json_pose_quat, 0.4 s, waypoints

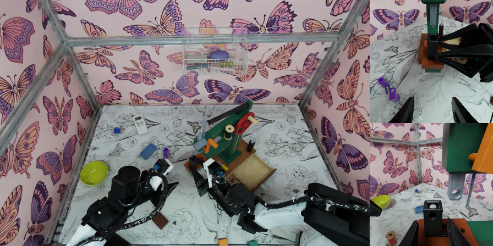R 250 41 216, 78 62 7, 62 -79 0, 36. L 202 127 212, 58 -69 -44, -77 -64 -1, 50. Camera -108 70 880, 64 1 -77, 0 -100 -2
{"right": {"position": [0.250, 0.041, 0.216], "rotation": [0.240, -0.645, -0.222, -0.691], "gripper": 0.036}, "left": {"position": [0.202, 0.127, 0.212], "rotation": [0.220, 0.769, -0.362, 0.479], "gripper": 0.050}}

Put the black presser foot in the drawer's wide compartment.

{"right": {"position": [0.258, 0.047, 0.218], "rotation": [0.236, -0.646, -0.219, -0.692], "gripper": 0.037}, "left": {"rotation": [0.220, 0.769, -0.361, 0.479]}}
